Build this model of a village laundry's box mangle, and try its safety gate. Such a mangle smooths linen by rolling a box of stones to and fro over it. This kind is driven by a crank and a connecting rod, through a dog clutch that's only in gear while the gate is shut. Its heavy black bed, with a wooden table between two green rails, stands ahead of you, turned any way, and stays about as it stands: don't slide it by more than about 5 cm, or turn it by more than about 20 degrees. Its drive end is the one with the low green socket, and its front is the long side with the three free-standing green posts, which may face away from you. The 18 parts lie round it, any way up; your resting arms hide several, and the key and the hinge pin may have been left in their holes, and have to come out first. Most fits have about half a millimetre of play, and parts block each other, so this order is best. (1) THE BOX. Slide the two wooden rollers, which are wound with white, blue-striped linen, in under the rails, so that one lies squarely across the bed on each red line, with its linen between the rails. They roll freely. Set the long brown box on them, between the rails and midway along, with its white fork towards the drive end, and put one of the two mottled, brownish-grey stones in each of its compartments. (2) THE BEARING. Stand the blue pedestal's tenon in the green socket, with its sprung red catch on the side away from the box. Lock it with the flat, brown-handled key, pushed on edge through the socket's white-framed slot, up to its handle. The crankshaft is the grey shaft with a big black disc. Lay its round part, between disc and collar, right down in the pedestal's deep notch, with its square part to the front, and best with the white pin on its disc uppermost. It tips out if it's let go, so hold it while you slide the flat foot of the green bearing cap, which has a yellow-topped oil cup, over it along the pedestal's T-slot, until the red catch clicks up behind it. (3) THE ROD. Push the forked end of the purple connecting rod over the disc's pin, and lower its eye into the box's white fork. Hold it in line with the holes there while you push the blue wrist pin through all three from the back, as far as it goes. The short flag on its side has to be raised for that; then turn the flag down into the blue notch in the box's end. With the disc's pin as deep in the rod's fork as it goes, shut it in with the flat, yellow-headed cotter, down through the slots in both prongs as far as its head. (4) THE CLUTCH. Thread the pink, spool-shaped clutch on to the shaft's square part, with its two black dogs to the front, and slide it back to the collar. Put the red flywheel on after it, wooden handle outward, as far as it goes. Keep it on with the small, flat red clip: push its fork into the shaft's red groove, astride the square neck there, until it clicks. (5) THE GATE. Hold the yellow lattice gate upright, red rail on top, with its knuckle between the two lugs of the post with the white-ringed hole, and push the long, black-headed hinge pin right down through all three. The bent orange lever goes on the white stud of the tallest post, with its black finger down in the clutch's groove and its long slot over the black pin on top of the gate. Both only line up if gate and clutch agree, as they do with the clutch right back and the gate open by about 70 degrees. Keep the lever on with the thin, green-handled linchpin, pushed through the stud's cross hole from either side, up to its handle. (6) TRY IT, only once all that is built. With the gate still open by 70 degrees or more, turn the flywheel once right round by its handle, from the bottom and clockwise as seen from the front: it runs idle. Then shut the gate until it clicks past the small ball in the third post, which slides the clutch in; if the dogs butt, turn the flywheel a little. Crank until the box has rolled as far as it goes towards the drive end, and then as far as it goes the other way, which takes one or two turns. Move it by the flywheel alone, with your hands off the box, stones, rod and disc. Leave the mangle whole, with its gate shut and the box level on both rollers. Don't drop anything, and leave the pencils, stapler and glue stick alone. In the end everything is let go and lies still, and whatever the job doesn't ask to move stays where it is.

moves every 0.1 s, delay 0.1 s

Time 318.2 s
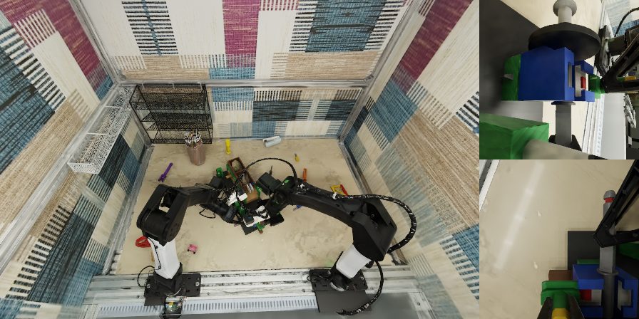C551 R520698330467593483456501590014 L504705331582547467526418450012

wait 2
R498500503
R497500505
R497500505
R497500504
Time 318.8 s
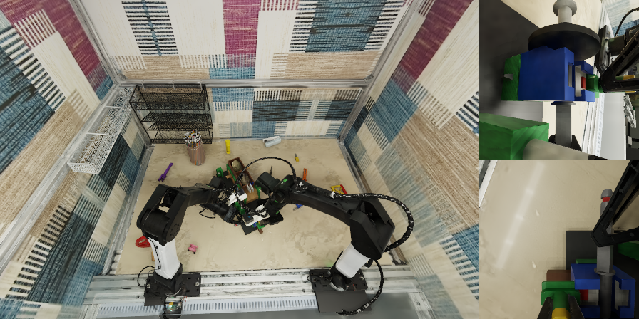C551 R520699330468593482456502590014 L504705331582547467526418450012

R498500503
R498500503
R498500503
R498500503
R498500503
R498500503
R498500503
R498500502
R498500502
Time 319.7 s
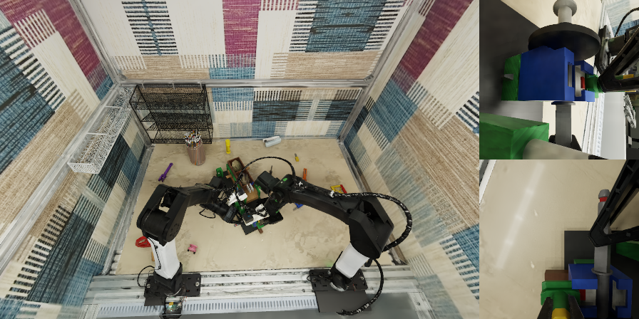C551 R519699331467593482456502590014 L504705331582547467527418450012

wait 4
R498500504
R496500508
R494500511
R494500511
R495500510
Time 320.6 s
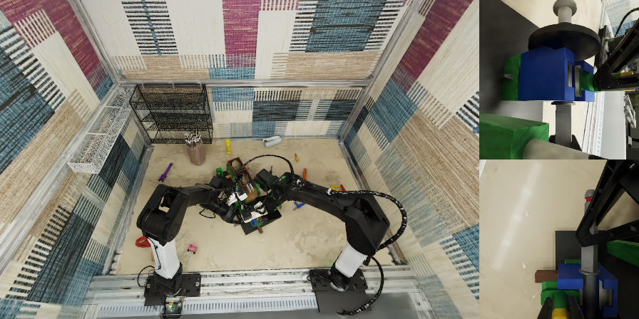C551 R518699334467593483457501590014 L504705331582547467527418450012

R495500510
R497500507
R497500505
R498500504
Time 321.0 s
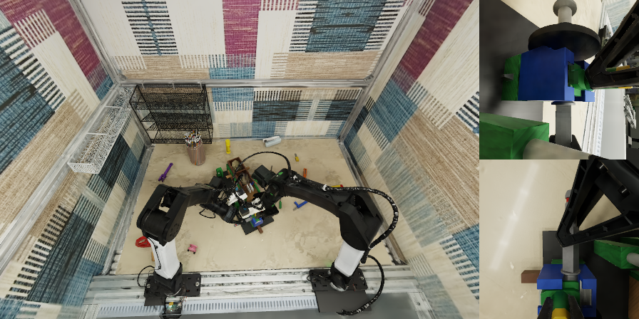C551 R516699338467593484457500590014 L504705331582547467527418450012

R497500505
R497500505
R497500506
R497500506
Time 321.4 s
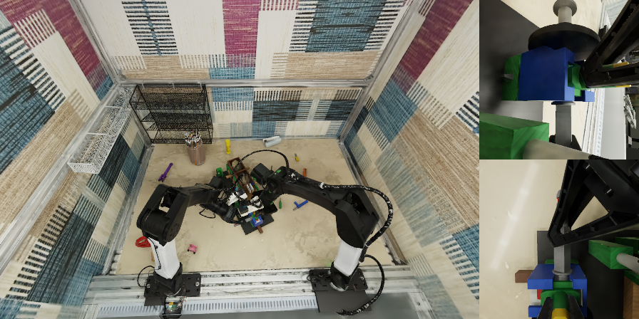C551 R515699340467593483457501590014 L504705331582547467527418450012

R498500503
R498500503
R498500503
R498500503
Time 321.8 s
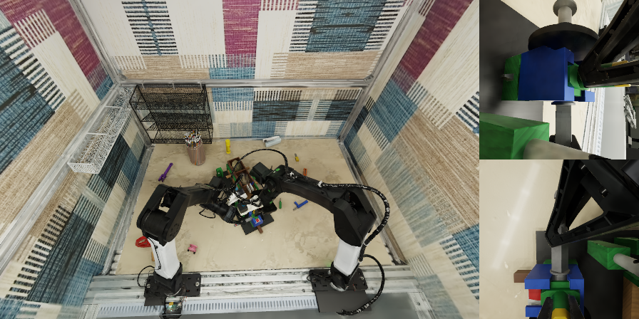C551 R515699340468593482456503590014 L504705331582547467527418450012

R498500503
R498500503
R498500503
R498500503
R498500503
R498500503
R498500503
R498500503
R498500503
R498500503502500501514
R498500503502500501514
R498500503502500501513
R502499498
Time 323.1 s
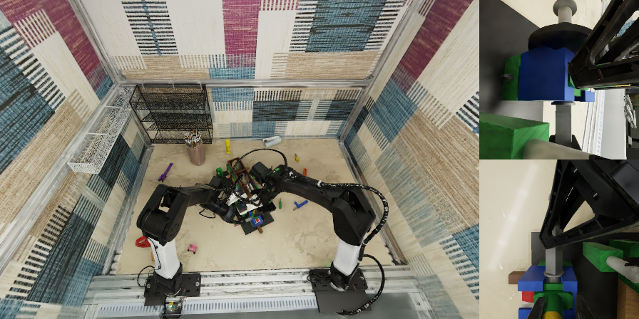C551 R514699341466593483456500590027 L504705331582547467527418450012

R502500498
R502500498
R507493495497501497500
R512486492495500496500
R514478493495500496500
R515474494496500496500
R514472496497500498500
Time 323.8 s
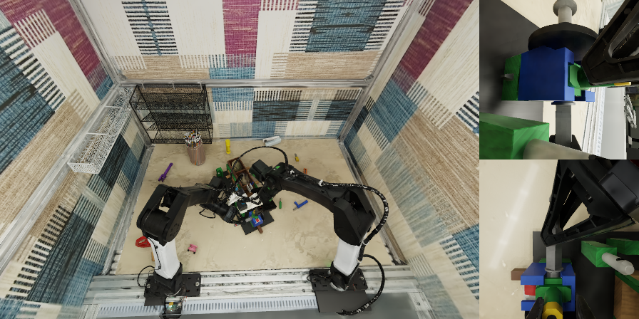C551 R515695342467593482455502590028 L504705331582547467527418450012

R512471499499501499500
R510476498
R509482497
R511489490497500498500
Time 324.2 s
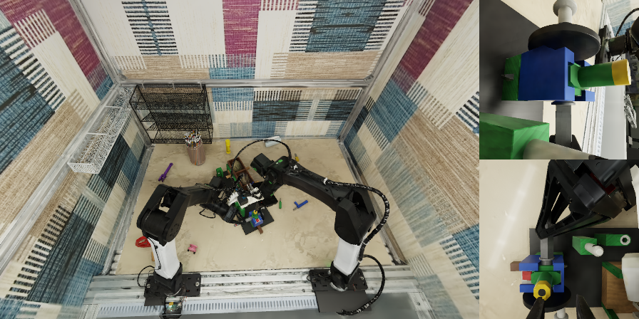C551 R514689345465592485457498590028 L504705331582547467527418449012

R513494485495499497500
R513494485495499496500
R513494485495500496500
R512495486495500497500
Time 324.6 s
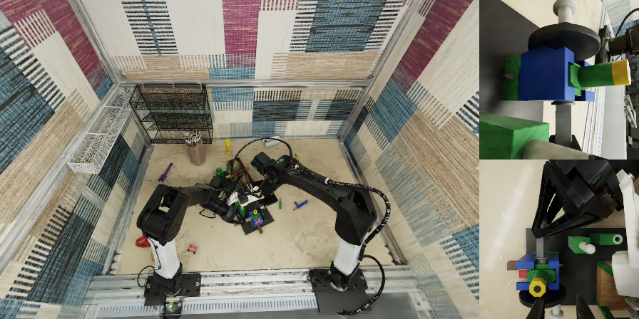C551 R515688345465593485456498590028 L504705331582547467527418449012

R510496488496500497500
R507499491496500497500
R505503493496500498500
R502503496497500499500
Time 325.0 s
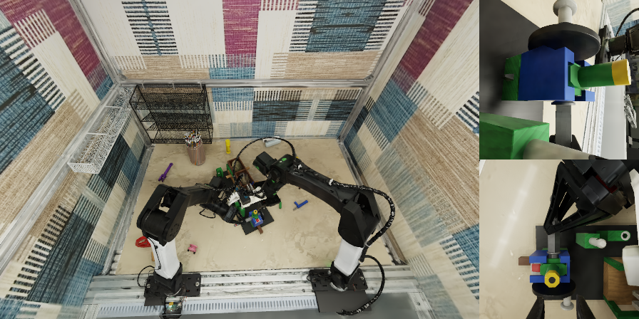C551 R517687342467593483456501590028 L504705331582547467527418449012

R500503498
R499503499
R499503499
R499503499
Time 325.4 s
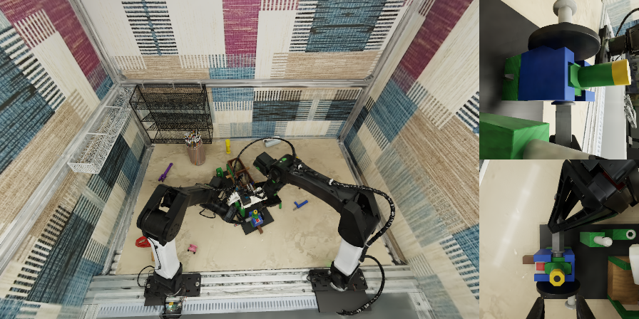C551 R517687342467593482456502590028 L504705331582547467527418449012

R499503500
R499502500
R499502501
R499502501
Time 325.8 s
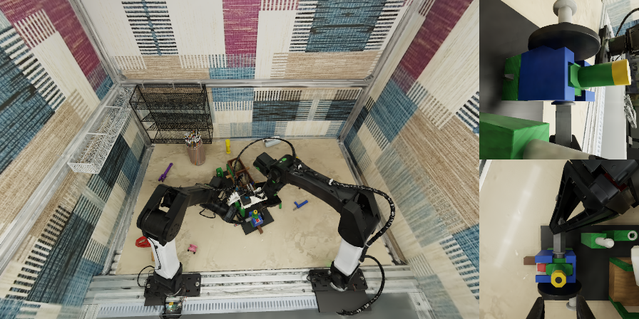C551 R517687342467593481456503590028 L504705331582547467527418449012

R500502501
hold
R500502500
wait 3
L499500499499500500514
L499500499499500500514
L500500500499500500512
L500494501500499497500
L501491501500499496500
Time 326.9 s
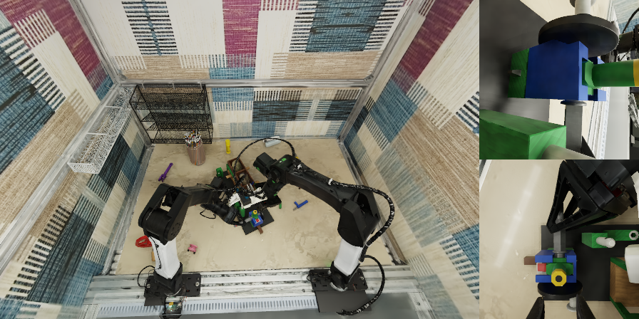C551 R517687342467593481456503590028 L504708331580550466529419449024

L501491501500499496500
L494488500499501496500
L489486499499502497500
L485484499499502497500
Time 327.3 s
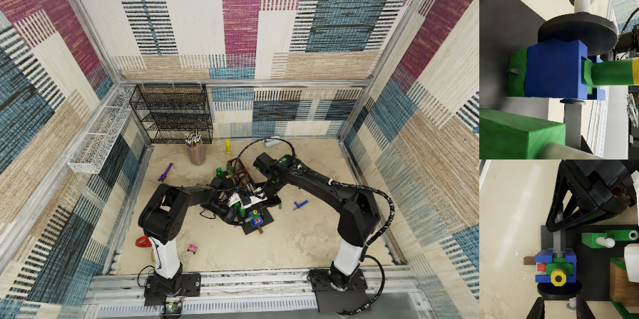C551 R517687342467593481456503590028 L502707330580549465529418451024

L489485500500502497500
L493486502501502497500
L495486504502501497500
L496486508502500497500
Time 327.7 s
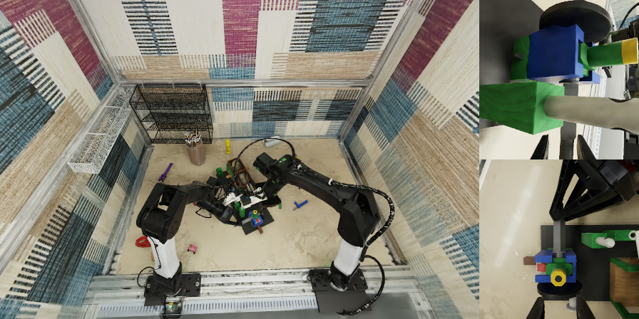C551 R517687342467593481456503590028 L499705330580549464529418451024

L495487509502499497500
L495487510502499497500
L495487509502499497500
L497489507502500497500
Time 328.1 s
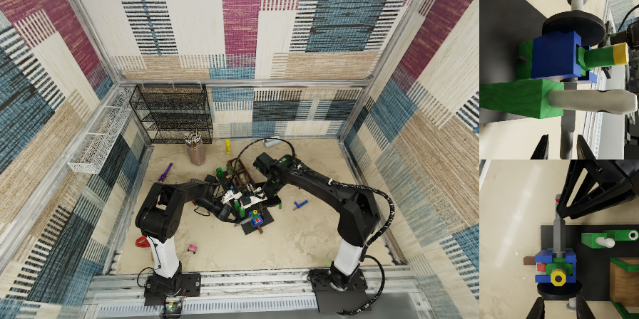C551 R517687342467593481456503590028 L497704333580549466529418450024

L499490505502500497500
L500491503
L500492503
L500492503
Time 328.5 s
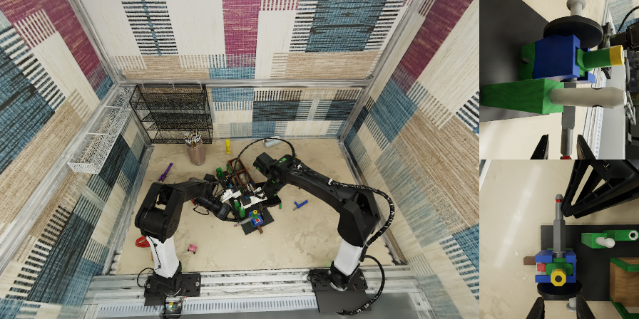C551 R517687342467593481456503590028 L497704333581549466529418450024

L500492503
L501492503
L501493502
L501495501
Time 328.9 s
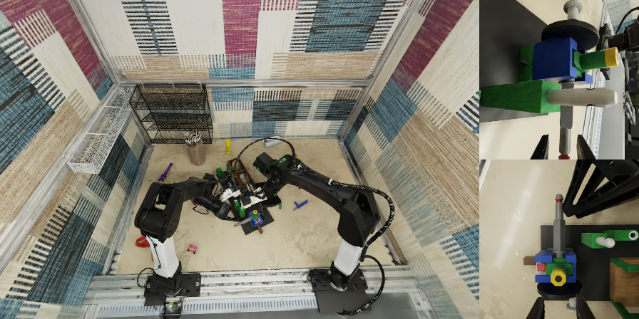C551 R517687342467593481456503590028 L497702334581548467527418450024

L500497500
hold
hold
hold
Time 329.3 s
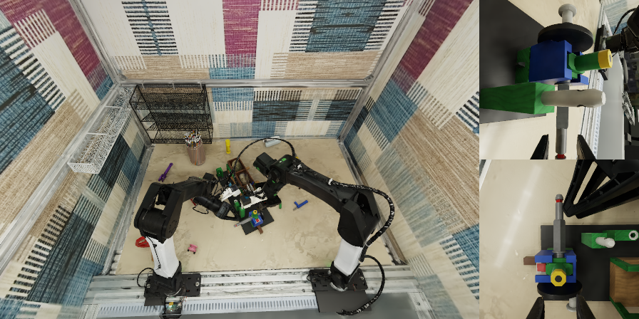C551 R517687342467593481456503590028 L497701334582547467527418449024

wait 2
L493506513505498504500
L487511526509496508500
L485513530511495510500
L481516535513494512500
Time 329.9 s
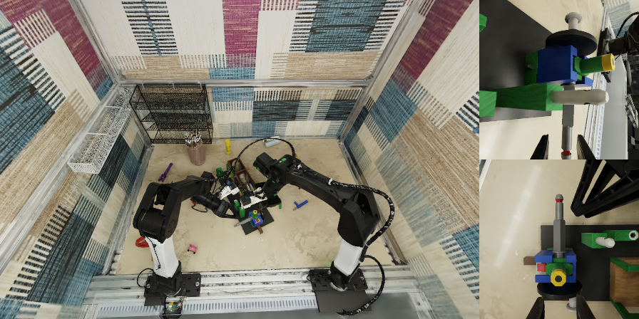C551 R517687342467593481456503590028 L495702339582551472530422446024

L478519537513494513500
L477518538512493513500
L474517541512492514500
L473519540512492514500
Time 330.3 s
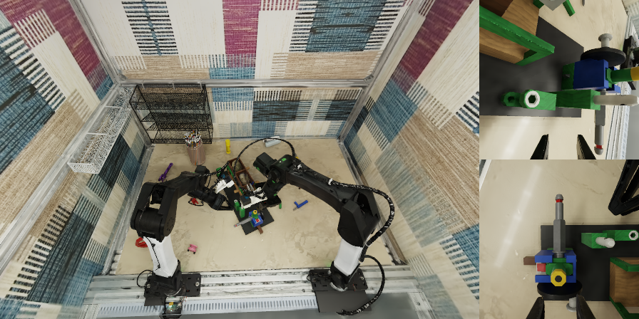C551 R517687342467593481456503590028 L489703349578560485541432439024

L473520537510491514500
L471519538510491514500
L469519540510490514500
L469518540509490514500
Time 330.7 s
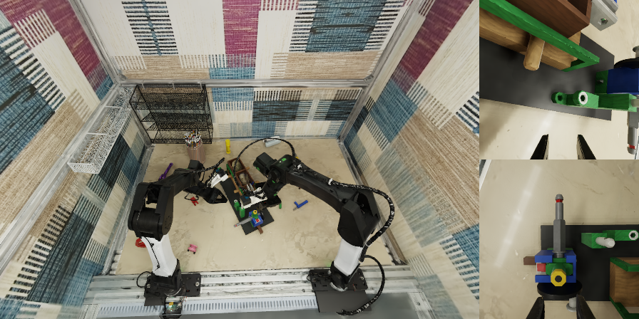C551 R517687342467593481456503590028 L481705359573568498552443436024

L467518540509489514500
L465518539509489514500
L465517538508489514500
L463516539508488514500
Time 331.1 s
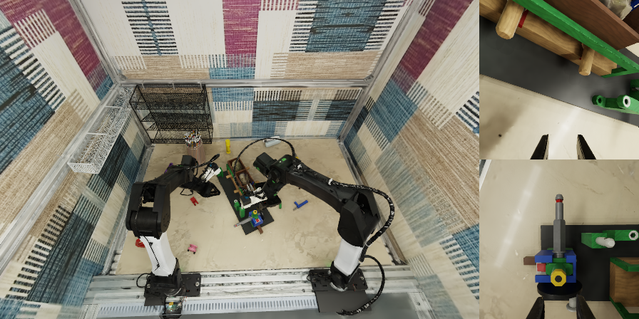C551 R517687342467593481456503590028 L471706369565575512563455436024

L462516539509488514500
L462516538509488513500
L460515537508487513500
L458515538508487514500
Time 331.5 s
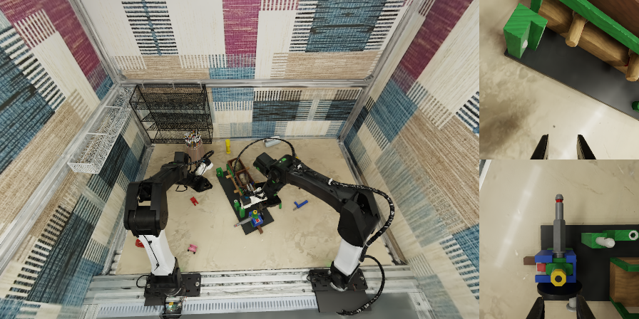C551 R517687342467593481456503590028 L461707378556579525573467440024

L459513537509487514500
L457513536509486514500
L455513535509486513500
L455513535508486513500
